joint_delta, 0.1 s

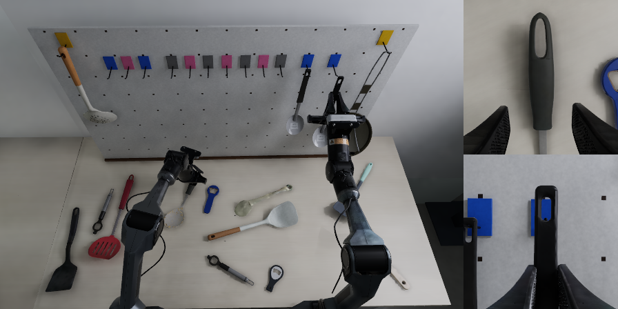R joints 0 99 -81 4 -31 -5, 534 -319 478, 94 -5 35, -5 -100 0, 17. L joints -15 134 -111 -2 62 8, 490 150 69, 19 -8 -98, -40 -92 0, 48. Camera -115 23 1181, 54 -3 -84, -4 -100 1

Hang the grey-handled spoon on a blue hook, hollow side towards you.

R500519484500498516483 L497528498502472496501
